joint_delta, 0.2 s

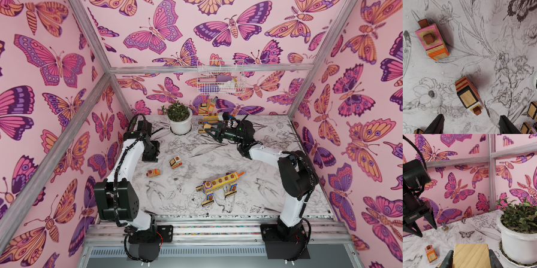R joints 27 108 68 45 -44 11, 418 33 274, 33 94 6, 94 -32 -14, 31. L joints 1 89 78 -64 3 -86, 332 302 157, 26 -6 -96, 96 -4 26, 52. Camera -121 59 908, 62 1 -79, -1 -100 -2

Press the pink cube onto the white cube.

R500500500500500500469 L505560483447371359501
